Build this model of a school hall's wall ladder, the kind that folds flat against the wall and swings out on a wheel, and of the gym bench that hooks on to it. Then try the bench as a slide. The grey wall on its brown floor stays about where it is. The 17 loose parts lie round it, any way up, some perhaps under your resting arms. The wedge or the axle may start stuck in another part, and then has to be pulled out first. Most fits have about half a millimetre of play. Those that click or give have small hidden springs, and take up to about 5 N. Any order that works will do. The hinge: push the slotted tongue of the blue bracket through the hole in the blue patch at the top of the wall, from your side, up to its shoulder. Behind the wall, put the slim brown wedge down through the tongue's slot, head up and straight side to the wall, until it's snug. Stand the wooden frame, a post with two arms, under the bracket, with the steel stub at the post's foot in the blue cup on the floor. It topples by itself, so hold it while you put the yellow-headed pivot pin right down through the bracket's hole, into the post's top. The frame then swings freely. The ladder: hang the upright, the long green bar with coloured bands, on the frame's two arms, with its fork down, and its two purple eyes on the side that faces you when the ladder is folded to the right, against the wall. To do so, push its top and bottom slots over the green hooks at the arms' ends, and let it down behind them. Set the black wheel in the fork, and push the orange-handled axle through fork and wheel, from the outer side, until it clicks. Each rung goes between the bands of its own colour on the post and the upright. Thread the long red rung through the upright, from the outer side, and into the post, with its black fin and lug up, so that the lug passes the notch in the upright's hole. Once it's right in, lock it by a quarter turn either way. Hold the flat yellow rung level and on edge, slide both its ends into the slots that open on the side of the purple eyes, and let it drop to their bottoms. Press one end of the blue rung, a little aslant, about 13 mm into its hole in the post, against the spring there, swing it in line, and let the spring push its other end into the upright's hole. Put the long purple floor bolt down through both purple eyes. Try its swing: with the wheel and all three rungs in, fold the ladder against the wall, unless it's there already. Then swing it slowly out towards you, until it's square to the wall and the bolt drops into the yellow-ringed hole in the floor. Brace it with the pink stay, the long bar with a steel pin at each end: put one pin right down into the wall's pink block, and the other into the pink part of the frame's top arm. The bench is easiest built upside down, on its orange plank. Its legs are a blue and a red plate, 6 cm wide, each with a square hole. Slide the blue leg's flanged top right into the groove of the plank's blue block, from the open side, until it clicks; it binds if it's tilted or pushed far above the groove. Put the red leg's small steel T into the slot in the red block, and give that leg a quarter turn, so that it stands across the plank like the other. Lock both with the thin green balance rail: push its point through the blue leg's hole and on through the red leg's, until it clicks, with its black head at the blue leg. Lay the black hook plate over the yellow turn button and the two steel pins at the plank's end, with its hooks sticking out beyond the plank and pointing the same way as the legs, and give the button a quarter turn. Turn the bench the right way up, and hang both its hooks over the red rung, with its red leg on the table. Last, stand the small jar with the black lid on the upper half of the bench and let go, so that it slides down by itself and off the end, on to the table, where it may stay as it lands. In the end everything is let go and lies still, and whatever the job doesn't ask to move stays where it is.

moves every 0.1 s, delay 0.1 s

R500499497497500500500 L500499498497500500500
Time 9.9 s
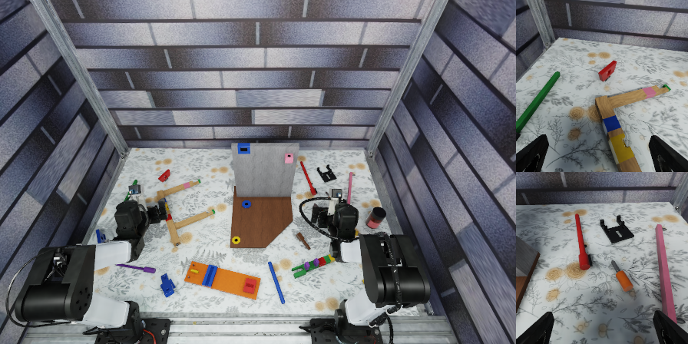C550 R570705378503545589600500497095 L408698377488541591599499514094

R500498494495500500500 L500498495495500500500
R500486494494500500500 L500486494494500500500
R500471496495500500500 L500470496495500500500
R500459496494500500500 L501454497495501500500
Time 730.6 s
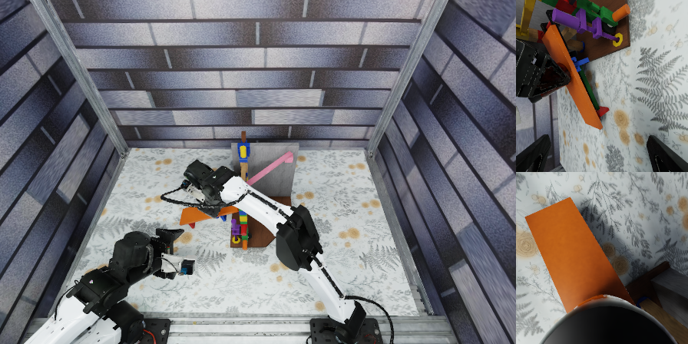C550 R467692369481592533544478587049 L448686331543560567493576436090

R497482503502499506490
R496482503502498506490
R497482503502498506490
R497481503503499506490
R497482503503499506490
R497482503503499506490
R497482503503499506490
R497482503503499506490
R497482503502499506490
R497482503502499506490
R497482502503499506490
R497481503503499506490
R497482503503499506490
R497482503502499506490
R497482502502499506490
R497481503503499506490
R497482503503499506490
R497482503503499506490
R497482503502499506490
R497482503502499506490
R497481503503499506540
R497481503503499506540
R497482503503499506539
R496482502502498506508
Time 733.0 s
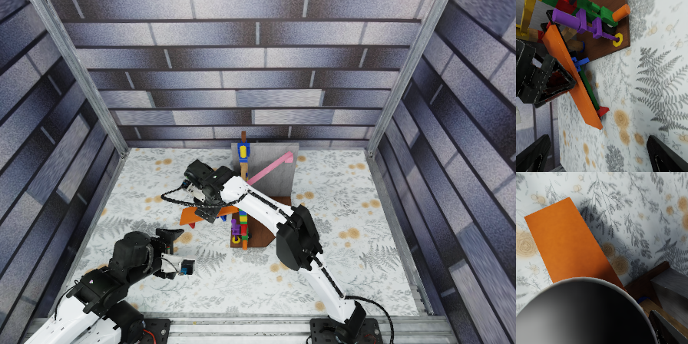C550 R467692369481592533544478587090 L448686331543560567493576436090

R496482502502498506500
R496481502503498506500
R496482502503499506500
R495482501503499506500
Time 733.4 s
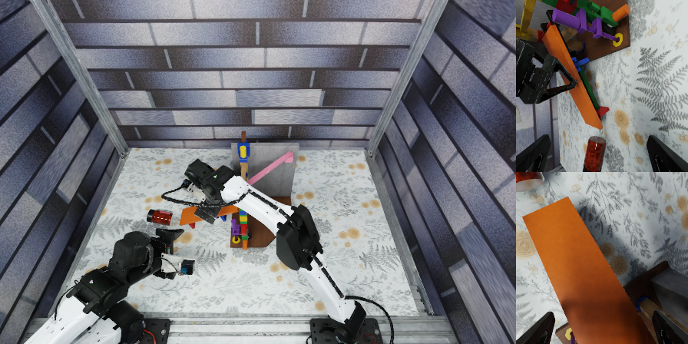C550 R467692369481592533544478587093 L448686331543560567493576436090

R495482501503498506500
R495482501503498506500
R495482501502498506500
R495482501502498506500
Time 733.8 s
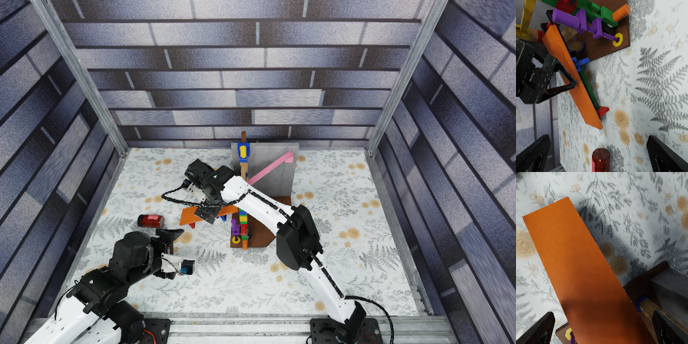C550 R467692369481592533544478587093 L448686331543560567493576436090

R495481501503498506500
R495481501503499506500
R495482501503499506500
R495481501503498506500
R494478501503498506500
R492474501502498506500
R489468501502498506500
R486465502503499506500
R486473500501499504500
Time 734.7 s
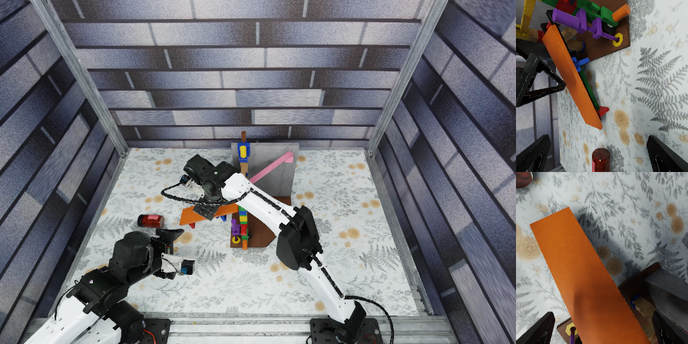C550 R466683371477590537545476586093 L448686331543560567493576436090

R488482497
R490487493499498502500
R496495490
R501500488497499499500
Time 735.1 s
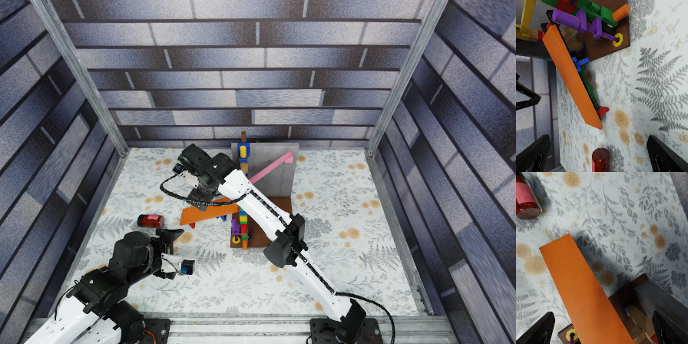C550 R463677371475589538545476586093 L448686331543560567493576436090

R498499494
R495496497
R493495498501499503500
R492495499501499504500
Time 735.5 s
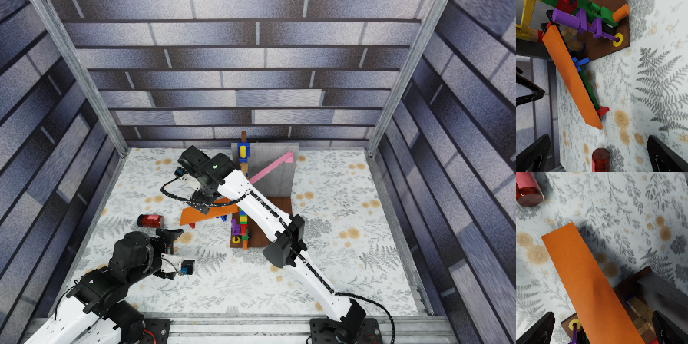C550 R464678370477590536545477586093 L448686331543560567493576436090

R492495499501499504500
R491496500501499504500
R491497500501499503500
R491498500501499503500
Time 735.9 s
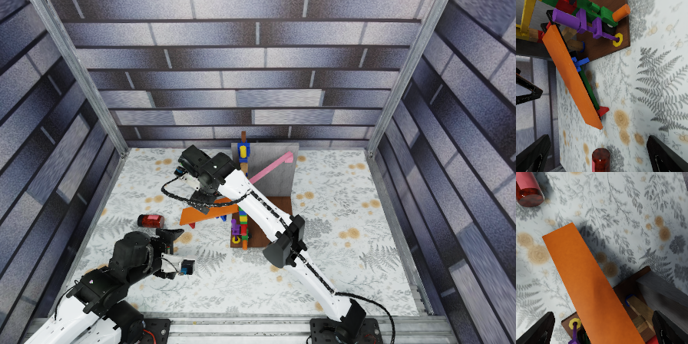C550 R464677370477590537545477586093 L448686331543560567493576436090

R491498500501499503500
R491498500501499503500
R491498500501499503500
R491499500501499503500
R491498500501499503500
R491498500501499503500
R491498500501499503500
R491499500501499503500
R491498500501499503500
R492499500501499503500
R493498501501499503500
R493498502501499503500
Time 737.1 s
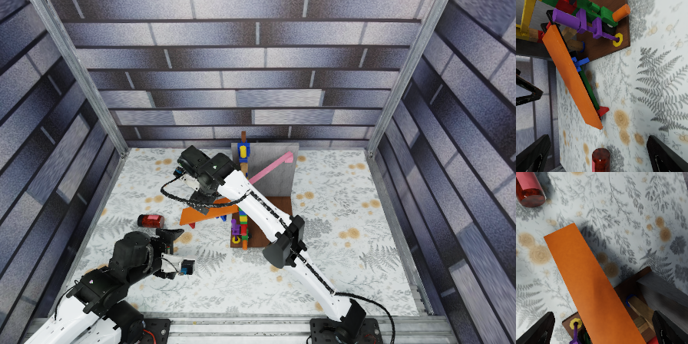C550 R464677369477590537545477586093 L448686331543560567493576436090

R493499502501499503500
R493499501501499503500
R493498502501499503500
R488491503503497506500
R484482503505494508500
R483468502508492512500
R483455501511491515500
R490439497511492517500
R496459494506494511500
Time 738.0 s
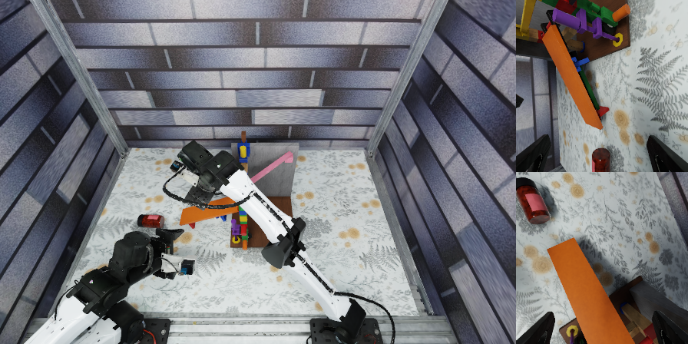C550 R461665371465582544544473585093 L448686331543560567493576436090

R498481493501495505500
R498485494501496504500
R497484496501497504500
R497483496502497505500
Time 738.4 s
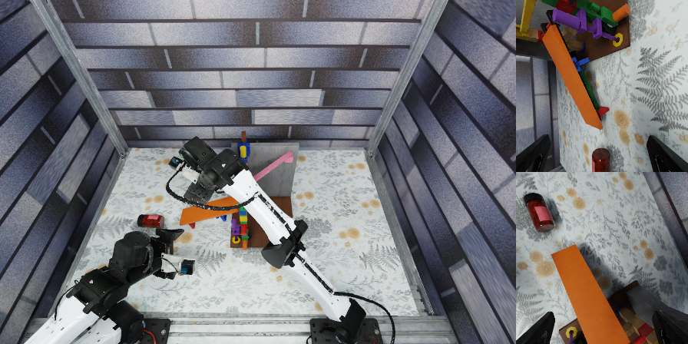C550 R461665370464583543543473586093 L448686331543560567493576436090

R497482497502497505500
R496477497503497507500
R496479497503497506500
R496480497502497506500
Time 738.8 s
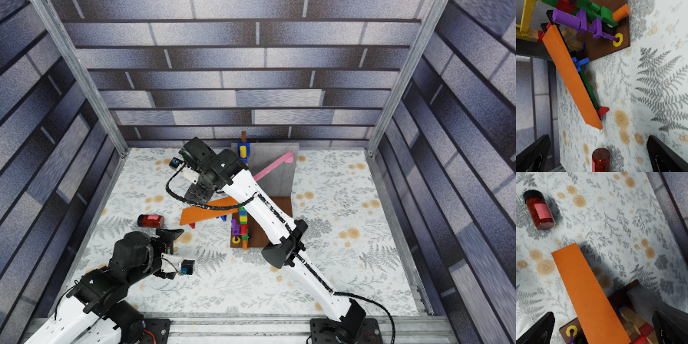C550 R461666370465583543543473587093 L448686331543560567493576436090

R496481497502497506500
R496481497502497506500
R496481497502497506500
R496481497503497506500
R497481498503497506500
R497481498503497506500
R497481498503497506500
R497481498503497506500
R496481498503497506500
R497481498503498506500
R498481499503499505500
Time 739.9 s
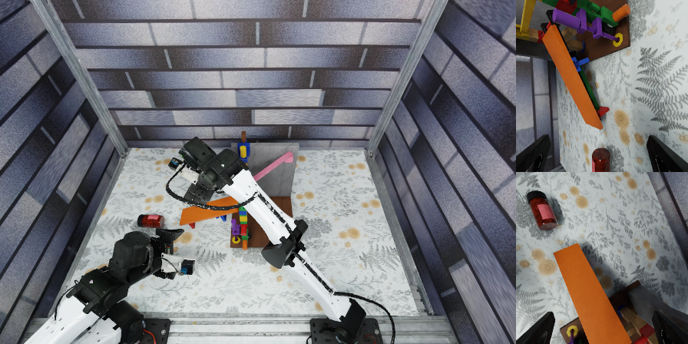C550 R461666370463583542541474587093 L448686331543560567493576436090

R498481499503499505500
R498481499503499505500
R498481499503499505500
R498481499503499505500
R498481500503499505500
R498483500503499505500
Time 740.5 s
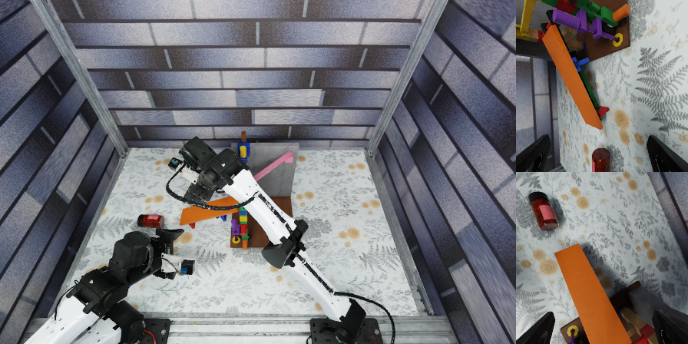C550 R461664369462582542541474587093 L448686331543560567493576436090

R498489501502500504500
R498497501
R498500502
R498500502
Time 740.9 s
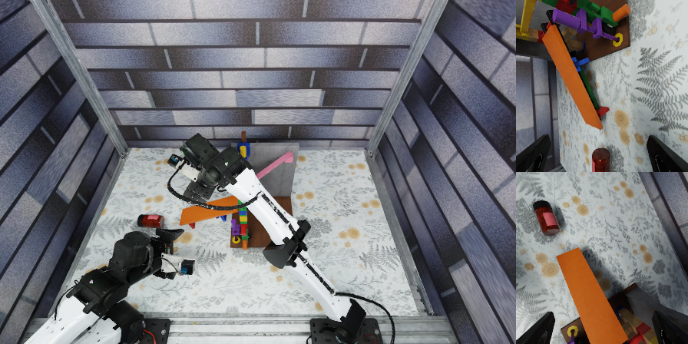C550 R461661369460581543541474587093 L448686331543560567493576436091

R498498501
R499493500
R501484498501501503500
R504474496502501505500
R506462494503502508500
R509457491503502510500
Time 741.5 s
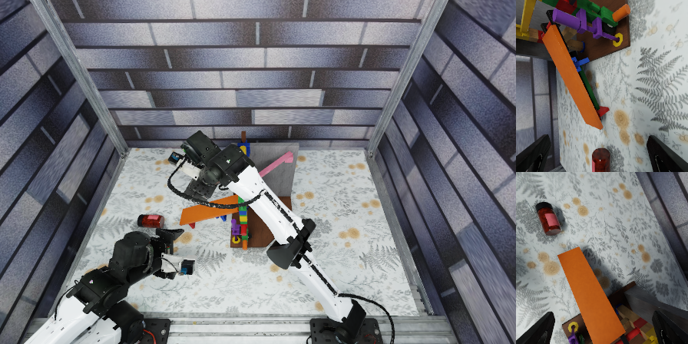C550 R463654368458579545542473587093 L448686331543560567493576436091

R513456487502503510500
R517454484501504511500
R523454479500504511500
R530454473500504511500
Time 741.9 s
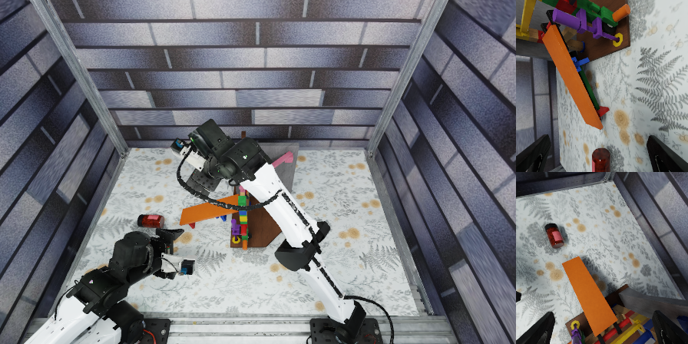C550 R468637363450571549547475585093 L448686331543560567493576436091

R536456468499504511500
R542462463499504511500
R545466460499504512500
R548473459500503514500
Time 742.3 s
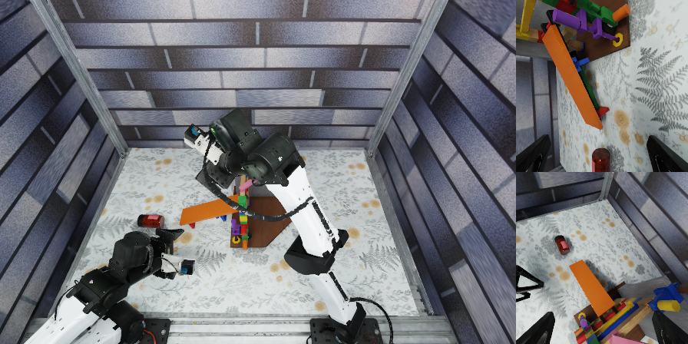C550 R480620353444564552552479583093 L448686331543560567493576436091

R549482457501503516500
R551494455502503516500
R554508453502503516500
R559522449502503516500
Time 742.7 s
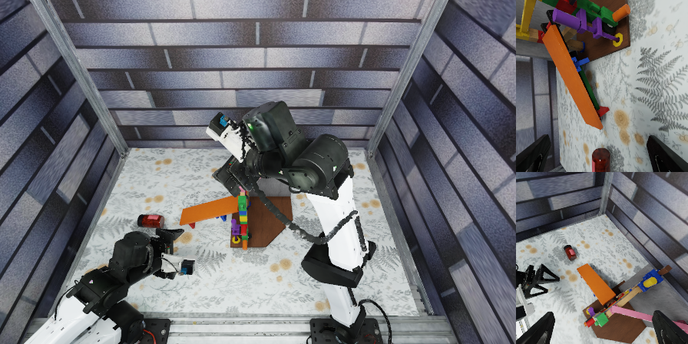C550 R491605343436554555557485581093 L448686331543560567493576436091

R564537446501502516500
R567552442501502516500
R559563450501501512500
R562577448501501512500
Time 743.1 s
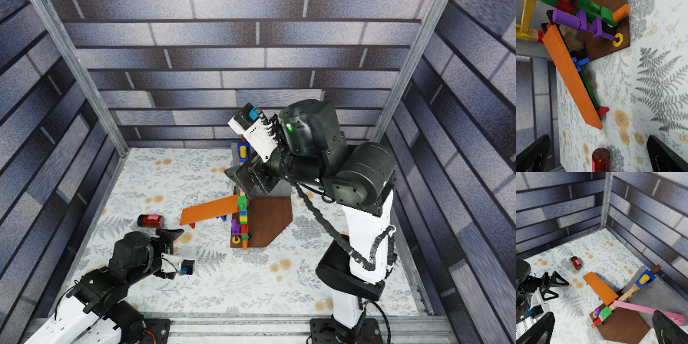C550 R499594336431544557559491580093 L448686331543560567493576436091

R556585454501501508500
R552590458500501506500
R549592459501501505500
R548593460501501505500
